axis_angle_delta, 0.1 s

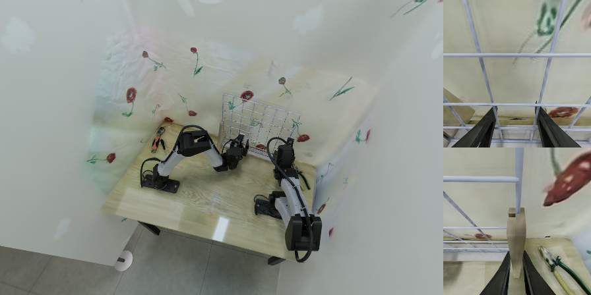R 266 -305 142, 86 -13 -50, -16 -99 -1, 16. L 339 -79 98, 99 -15 -4, -15 -99 -1, 55. Camera -369 -120 989, 57 13 -81, 23 -97 0

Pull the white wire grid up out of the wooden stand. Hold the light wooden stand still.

right position: -0.1 0.2 -0.1; rotation: 0.09 0.31 0.95 0.7; gripper: 0.0
left position: 0.0 0.2 4.8; rotation: -0.31 -0.93 -0.19 0.9; gripper: 1.4
